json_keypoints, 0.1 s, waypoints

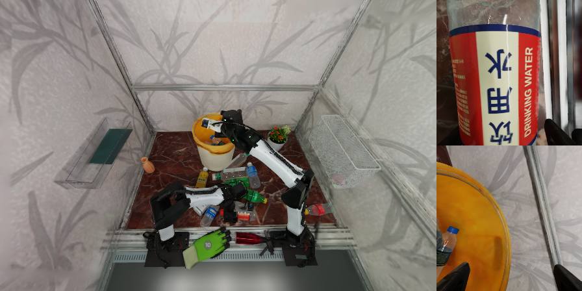R 460 49 377, 88 33 -33, 42 -25 87, 84. L 112 -28 28, -15 -31 -94, -99 10 13, 71. Camera -122 68 888, 64 -1 -77, -1 -100 1
{"right": {"points": [353.9, 9.2, 415.8, 438.5, 62.4, 331.4, 481.7, 36.2, 422.0]}, "left": {"points": [129.9, 9.6, 141.1, 67.0, -22.9, 34.1, 156.4, -32.2, 22.8]}}

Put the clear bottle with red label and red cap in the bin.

{"right": {"points": [328.5, -35.2, 419.2, 411.2, 16.9, 332.5, 458.3, -20.1, 416.9]}, "left": {"points": [133.1, 6.1, 138.5, 77.8, -28.3, 30.0, 157.2, -35.8, 21.6]}}
